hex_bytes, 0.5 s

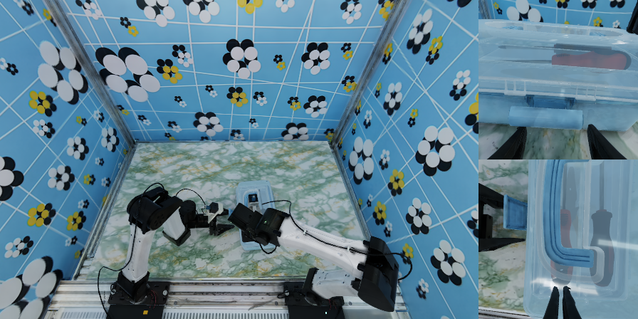R 47 759 296, -6 91 41, 99 2 12, 5. L -42 852 373, 98 14 11, 12 -7 -99, 62. Camera 901, -1 77 63, 100 1 0

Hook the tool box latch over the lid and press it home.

7FB8007FE7FD7F680BF4E8247F381080881F82C52C
